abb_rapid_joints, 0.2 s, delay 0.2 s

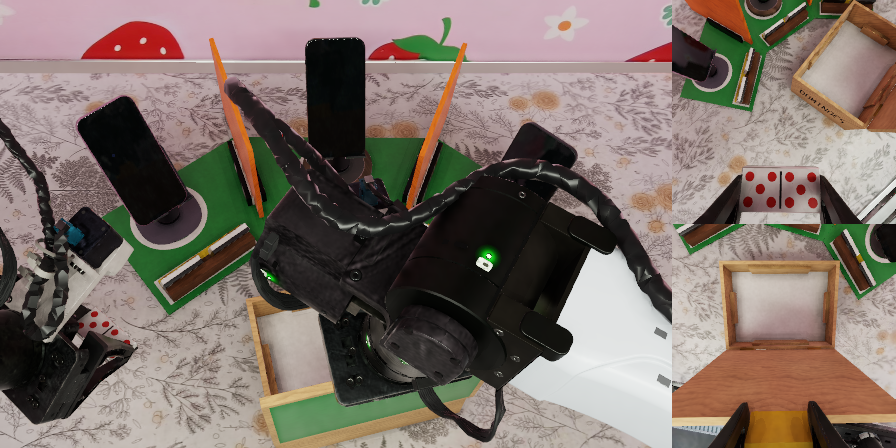R joints 59 98 106 -85 11 44, 204 -30 251, 27 7 -96, 23 -97 -1, 44. L joints -12 59 58 -58 15 24, 233 211 214, 44 -37 -82, -64 -77 0, 53. Camera 6 7 759, 53 0 -85, 0 -100 0
T_ROB_R: MoveAbsJ [59.4,98.5,105.5,-85.4,11.4,44.2], vmax, fine, tool0;
T_ROB_R: g_MoveTo 44.3;
T_ROB_L: MoveAbsJ [-12.3,58.7,57.8,-57.8,15.3,23.9], vmax, fine, tool0;
T_ROB_L: g_MoveTo 53.2;

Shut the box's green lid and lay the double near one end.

T_ROB_R: MoveAbsJ [51.7,109.7,116.3,-83.0,10.2,36.6], vmax, fine, tool0;
T_ROB_R: g_MoveTo 39.5;
T_ROB_L: g_MoveTo 42.5;
